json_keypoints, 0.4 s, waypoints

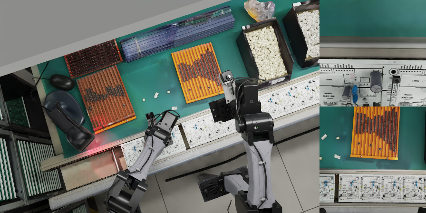R 280 -277 316, 46 -2 -89, 1 -100 2, 92. L 246 -30 18, 0 1 -100, 1 -100 -1, 5. Camera 149 -5 1337, 18 -6 -98, -33 -94 0
{"right": {"points": [224.6, -275.0, 422.0, 279.4, -220.9, 314.3, 280.6, -332.8, 316.8]}, "left": {"points": [245.6, -31.4, 138.4, 245.7, -42.7, 18.2, 245.5, -17.2, 18.5]}}

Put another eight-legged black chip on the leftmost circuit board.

{"right": {"points": [224.4, -275.0, 422.1, 279.3, -220.8, 314.4, 280.5, -332.8, 316.9]}, "left": {"points": [243.9, -31.7, 126.8, 244.0, -41.3, 6.8, 243.8, -21.0, 6.9]}}
